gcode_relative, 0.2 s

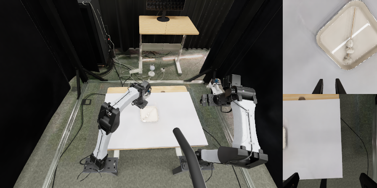R 279 -360 333, 45 -2 -89, -2 -100 0, 95. L 368 50 145, 11 -8 -99, -65 -76 -2, 21. Camera -121 70 924, 62 -3 -79, -2 -100 2

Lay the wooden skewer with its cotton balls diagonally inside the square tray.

T2 G91 G1 X-0.7 Y-1.0 Z-0.3 A0.1 B0.1 C-0.2 S21.6
